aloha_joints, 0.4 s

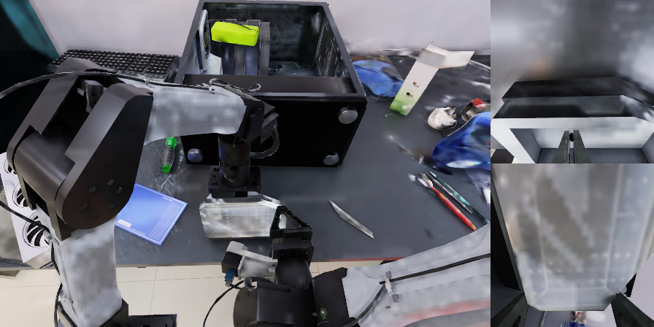R joints 88 72 13 -6 75 -25, 170 -69 85, 97 7 -24, 24 0 97, 79. L joints -39 111 78 -64 4 -37, 242 17 44, -15 2 -99, -4 -100 -1, 5. Camera -67 10 564, 63 -3 -77, -3 -100 1
[-0.682, 1.931, 1.355, -1.118, 0.077, -0.641, 0.06, 1.527, 1.257, 0.234, -0.103, 1.304, -0.437, 0.86]

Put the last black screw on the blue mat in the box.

[-0.680, 1.928, 1.351, -1.113, 0.077, -0.647, 0.23, 1.527, 1.257, 0.234, -0.103, 1.304, -0.437, 0.76]
